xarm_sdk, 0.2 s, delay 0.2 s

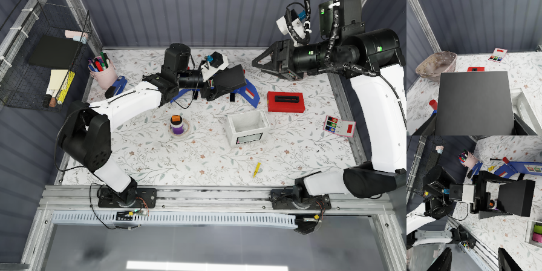R 242 -113 401, 34 77 -54, 32 -64 -70, 45. L 321 -42 258, 21 -94 -27, -97 -17 -18, 70. Camera -196 23 840, 47 2 -88, 1 -100 -1
right.set_servo_cartesian([242.1, -113.5, 401.0, -127.7, -27.6, -4.1])
right.set_gripper_position(423)
left.set_servo_cartesian([321.2, -42.3, 257.9, -146.4, -71.4, -112.5])
left.set_gripper_position(655)

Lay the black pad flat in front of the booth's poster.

right.set_servo_cartesian([235.1, -114.3, 397.1, -128.2, -26.6, -2.9])
right.set_gripper_position(431)
left.set_servo_cartesian([358.0, -19.8, 125.7, -192.9, -53.5, -45.8])
left.set_gripper_position(272)
